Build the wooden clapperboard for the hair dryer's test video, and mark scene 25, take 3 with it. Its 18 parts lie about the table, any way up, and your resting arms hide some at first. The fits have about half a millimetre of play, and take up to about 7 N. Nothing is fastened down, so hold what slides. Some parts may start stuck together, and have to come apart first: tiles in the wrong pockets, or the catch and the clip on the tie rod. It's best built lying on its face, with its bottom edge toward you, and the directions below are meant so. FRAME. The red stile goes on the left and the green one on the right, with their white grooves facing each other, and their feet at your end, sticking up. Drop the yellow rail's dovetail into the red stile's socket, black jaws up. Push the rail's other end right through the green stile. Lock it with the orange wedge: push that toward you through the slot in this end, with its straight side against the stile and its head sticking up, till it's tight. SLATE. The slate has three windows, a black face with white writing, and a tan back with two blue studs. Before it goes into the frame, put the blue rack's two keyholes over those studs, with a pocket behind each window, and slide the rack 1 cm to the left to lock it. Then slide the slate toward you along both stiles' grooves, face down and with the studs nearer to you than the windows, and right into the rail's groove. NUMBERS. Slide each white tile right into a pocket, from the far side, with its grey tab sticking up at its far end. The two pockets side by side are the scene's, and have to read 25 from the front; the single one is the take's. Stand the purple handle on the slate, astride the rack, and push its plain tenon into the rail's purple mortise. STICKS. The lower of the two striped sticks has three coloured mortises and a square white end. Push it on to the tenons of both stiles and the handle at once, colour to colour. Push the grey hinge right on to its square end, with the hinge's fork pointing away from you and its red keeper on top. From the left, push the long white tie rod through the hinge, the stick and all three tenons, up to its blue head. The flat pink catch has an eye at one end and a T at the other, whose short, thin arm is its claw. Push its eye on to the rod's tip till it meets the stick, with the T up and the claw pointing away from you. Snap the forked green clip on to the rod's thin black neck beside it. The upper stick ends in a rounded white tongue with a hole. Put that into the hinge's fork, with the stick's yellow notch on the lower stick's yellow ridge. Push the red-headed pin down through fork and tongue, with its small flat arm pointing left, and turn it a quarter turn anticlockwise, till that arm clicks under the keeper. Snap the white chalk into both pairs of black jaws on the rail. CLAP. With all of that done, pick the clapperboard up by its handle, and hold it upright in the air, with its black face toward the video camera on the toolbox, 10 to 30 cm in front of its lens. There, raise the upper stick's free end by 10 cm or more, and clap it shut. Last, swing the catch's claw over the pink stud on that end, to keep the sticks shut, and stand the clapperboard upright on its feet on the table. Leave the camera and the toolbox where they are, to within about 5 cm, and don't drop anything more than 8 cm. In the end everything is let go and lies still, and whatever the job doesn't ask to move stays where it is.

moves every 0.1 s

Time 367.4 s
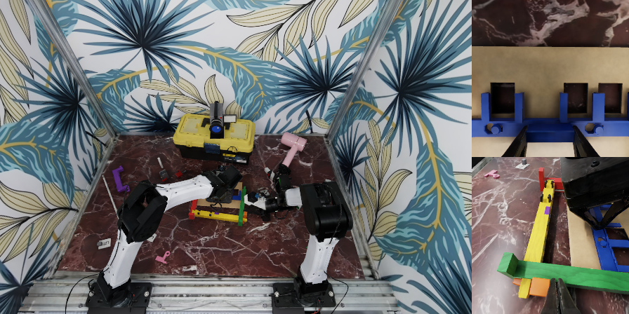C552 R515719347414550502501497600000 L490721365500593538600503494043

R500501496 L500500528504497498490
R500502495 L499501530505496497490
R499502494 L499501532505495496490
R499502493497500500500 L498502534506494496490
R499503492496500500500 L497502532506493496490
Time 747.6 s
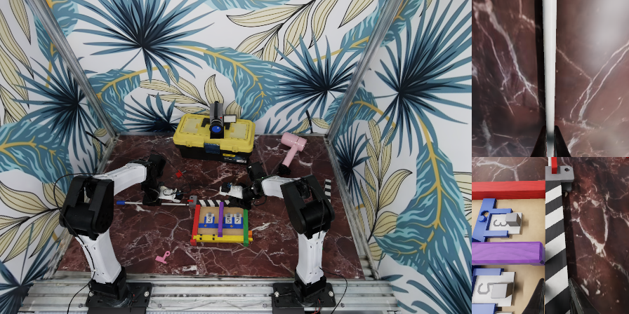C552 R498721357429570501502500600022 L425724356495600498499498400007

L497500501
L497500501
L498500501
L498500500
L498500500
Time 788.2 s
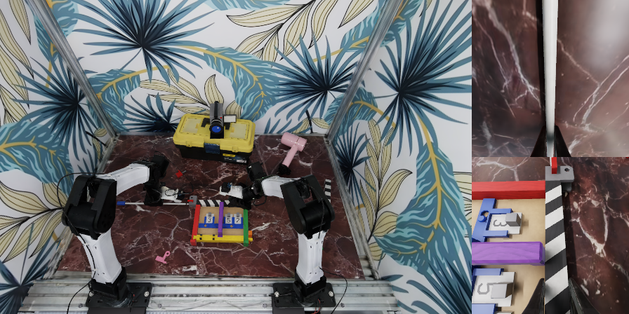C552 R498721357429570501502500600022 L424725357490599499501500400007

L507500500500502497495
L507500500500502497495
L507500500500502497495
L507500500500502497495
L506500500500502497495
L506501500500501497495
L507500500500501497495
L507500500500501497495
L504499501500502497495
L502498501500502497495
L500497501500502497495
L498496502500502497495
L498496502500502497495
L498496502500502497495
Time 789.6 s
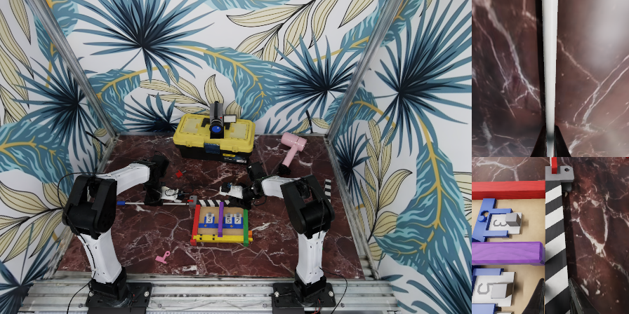C552 R498721357429570501502500600022 L424725357490599499501499400007

L498496501500502497495
L498496501500502497495
L498496501
L498496501
L498496501
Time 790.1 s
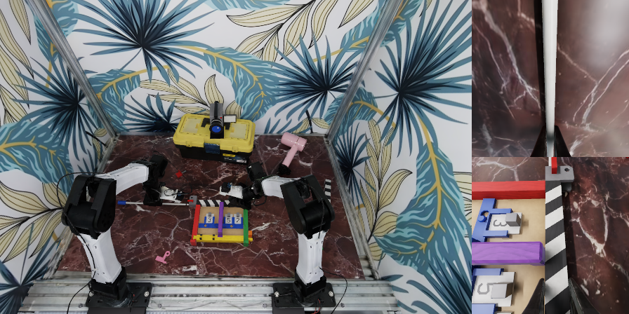C552 R498721357429570501502500600022 L424725357493600499498498400007

L499496501
L499496501
L499496501
L499496502
L499496501
L499496501
L499496502
L500497502
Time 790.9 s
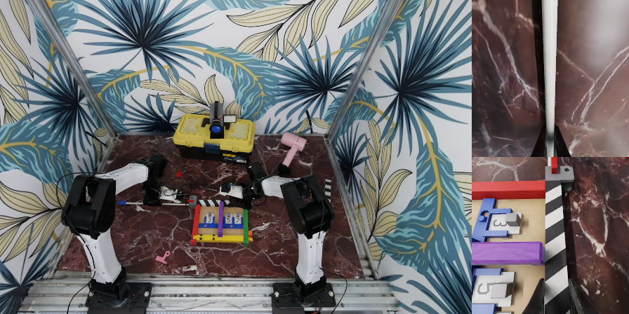C552 R498721357429570501502500600022 L424724356493600498498498400007

L500497502
L500498502
L499499502
L499499502
L499500502
L500500502
L499499503
L499498503
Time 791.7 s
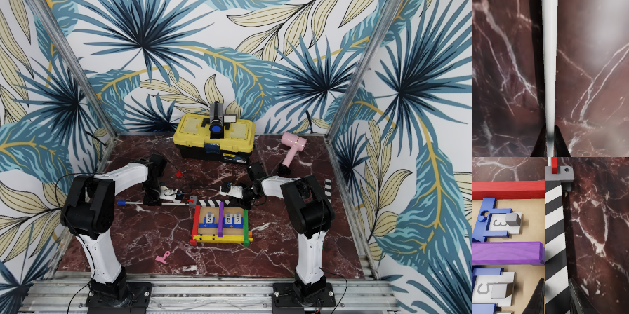C552 R498721357429570501502500600022 L424724357493600499498498400007

L499498503
L499499502
L498500501
L498501500
L498501500
L498501500
L498501500
L498501500
L498501500
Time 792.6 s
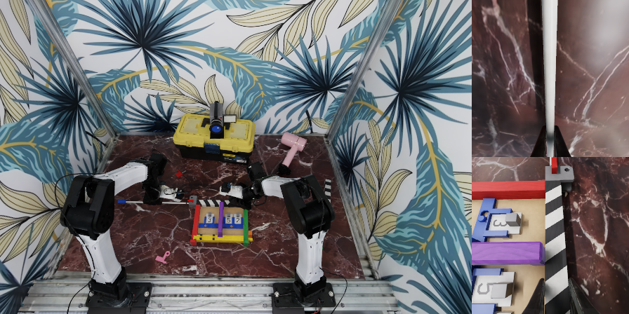C552 R498721357429570501502500600022 L425723357494600499498499400007

L498501500
hold
hold
hold
hold
hold
L499502500
L499502499
hold
L499502499
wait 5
L499502499
L499502499
L499502498
L500502498
L500502498
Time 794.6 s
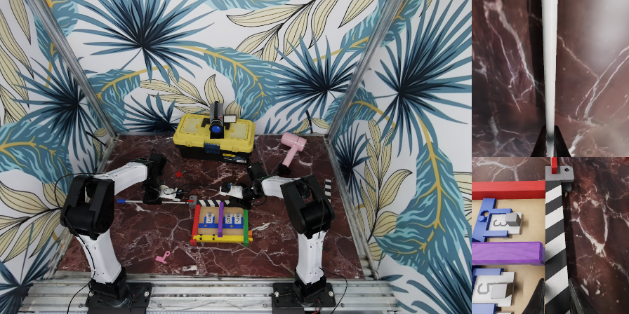C552 R498721357429570501502500600022 L424723358493600500498500400007

L500501498
L502501498
L504502498
L505502498499499501495
L507502497
L507502498
L508502498
L507502498
L507502498
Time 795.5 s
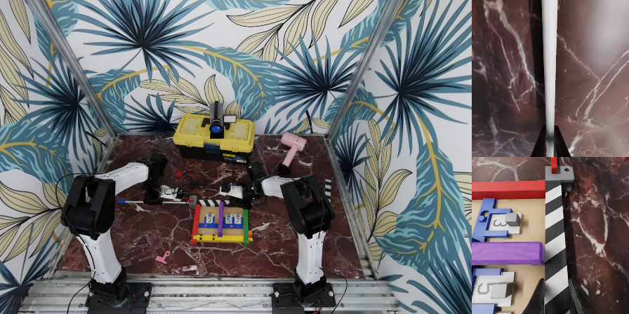C552 R498721357429570501502500600022 L424723358491600500499500400007

L507501498
L507501498
L507501498
L507501498
L507501499
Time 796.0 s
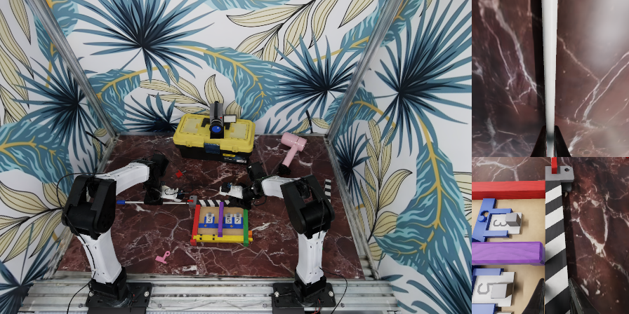C552 R498721357429570501502500600022 L424724357490599500500500400007

L507500500
L507500500
L507499501
L506499501
L506500501500501497495
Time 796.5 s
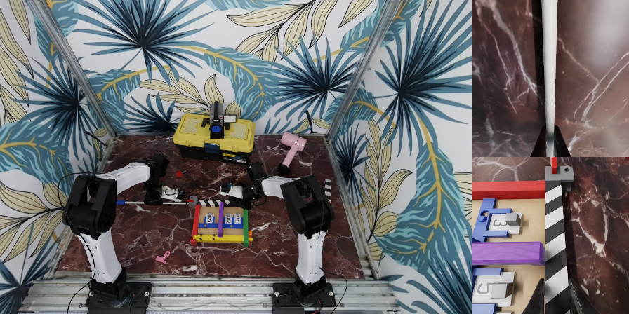C552 R498721357429570501502500600022 L424724357489599499501499400007

L506500501500501497495
L506500501
L506500501
L506500501
L506500501
L506500501
L505500500
L505500500
L505500500
L505500500
L503501499
L500502498500502497495
L497503497500502497495
L497503497500502497495
L497503496
L497502495
L497502495
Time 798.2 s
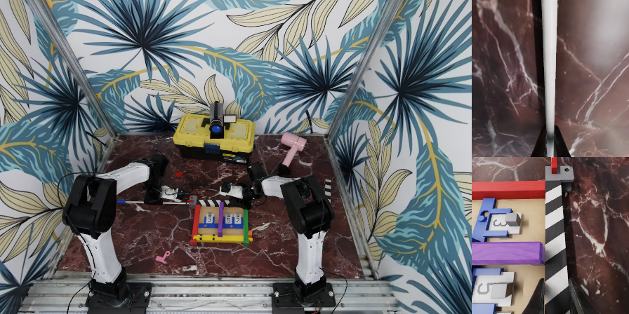C552 R498721357429570501502500600022 L424724358490600500499500400006

L497501494
L497501494
L497500495
L497498497
L497497498
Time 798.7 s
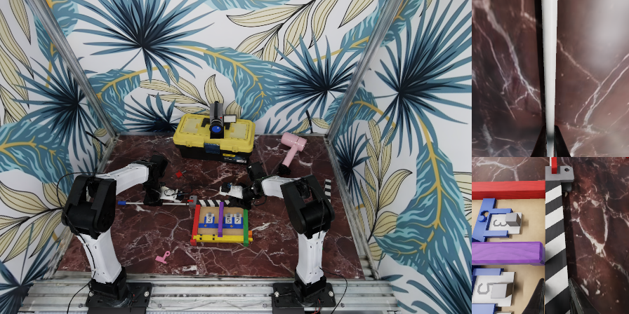C552 R498721357429570501502500600022 L424725357492600499499499400006

L497497498
L497498498
L497498499
L498498499
L498498500
L498499500
L498498500
L498499500
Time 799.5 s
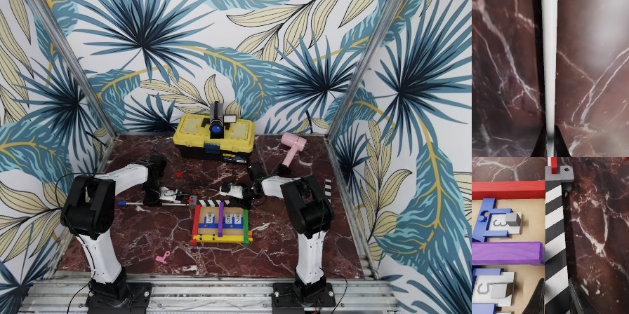C552 R498721357429570501502500600022 L424725356493600499498499400006

L498499501
L498499501
L498499501
L498499501
L498499501
L497499502
L497499503
L497499503
L497499503
L497499503
L497499503
L497499503
L497499503
L498499503
L498499503
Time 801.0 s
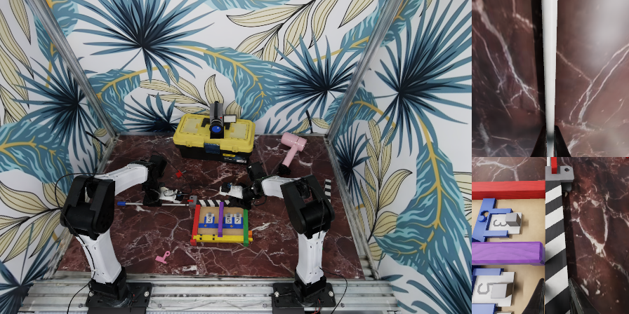C552 R498721357429570501502500600022 L424724356493600498498498400007

L499500502
L498500502
L499500502
L498500502
L499500502
L499500502
L499500502
L498500502
L498500503
L497501503
L498501502
L498502500
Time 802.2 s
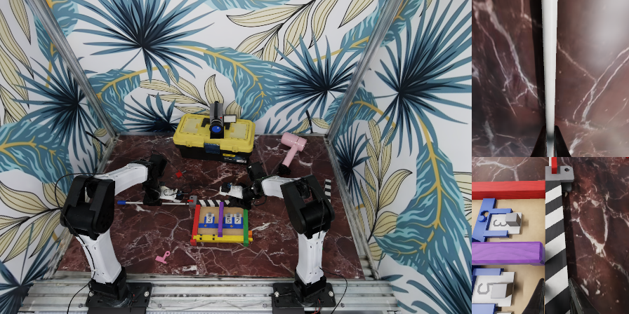C552 R498721357429570501502500600022 L424724357493600500498500400007

L499502499
L498502499
L498502499
L499502499
L499502499
L499502499
L499502499
L499502499
L499502499
L499501499
L499501498
L499502498
L499502498
L499502498
L499502497
L499502497
L499502497
L499502497
L499502497
L499502497
L499502497
L499502497
L499502497
L499502497
L499501498
hold
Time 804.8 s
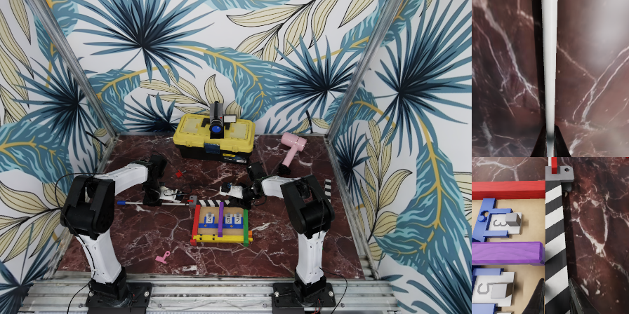C552 R498721357429570501502500600022 L424724357493600499498499400007

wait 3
L502500500
L504499500
L506499500
L507499499
L508499499
L509499499500498500495
L508499499
L507499500
L507499501
L507499501
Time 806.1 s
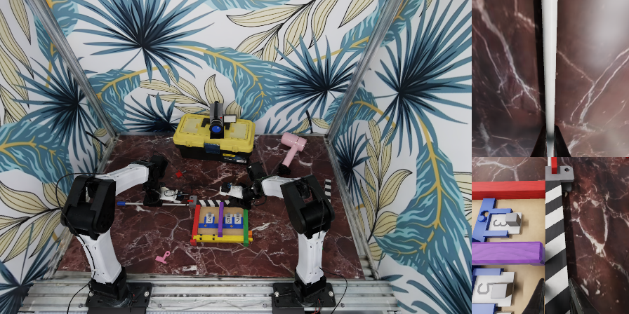C552 R498721357429570501502500600022 L424725356492600499499499400007

L507499501
L507498501
L507498502
L507498502
L507498503
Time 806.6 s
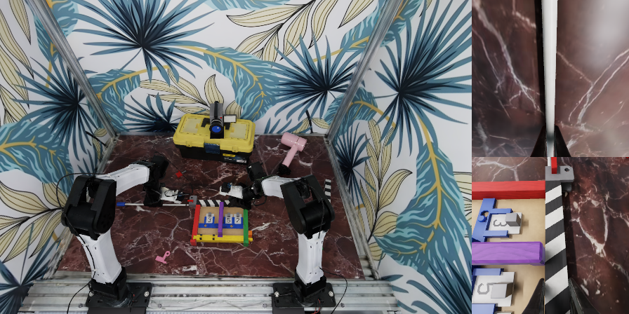C552 R498721357429570501502500600022 L424725356490600498500498400007

L506498503
L506499503501501497495
L506499503501501497495
L506499503501501497495
L503499503501501497495
L499500503501502497495
L495501502
L492501501
L489500501
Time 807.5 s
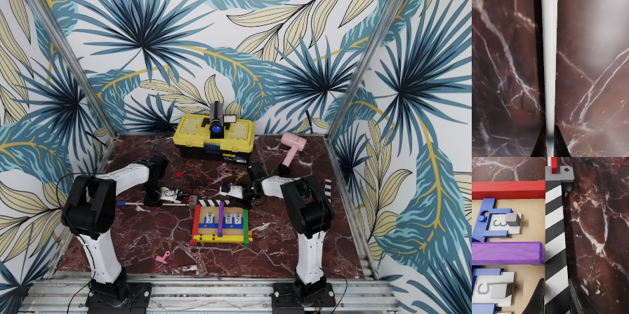C552 R498721357429570501502500600022 L424724356492600499499498400007

L486498500
L484497499
L483496499
L481495499
L479494499
